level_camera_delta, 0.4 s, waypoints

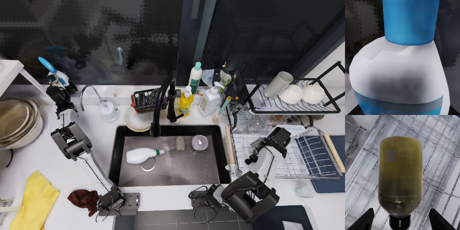R 506 748 214, 47 87 14, 43 -9 -90, 77. L -617 696 604, -43 7 90, 90 0 43, 82. Camera 1079, 4 87 50, 100 -4 0

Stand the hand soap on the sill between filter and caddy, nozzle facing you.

R503514503497500500518 L501476494505500504513
